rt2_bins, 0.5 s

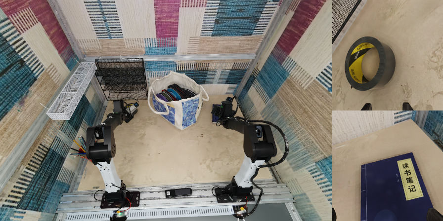R 513 -361 106, 81 -31 -49, -39 -92 -7, 97. L 521 307 87, 71 -12 -70, -59 -65 -48, 32. Camera -133 66 869, 65 -2 -76, -4 -100 0

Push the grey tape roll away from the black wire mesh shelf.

0 162 111 124 136 156 97 0 160 136 132 177 148 90 231
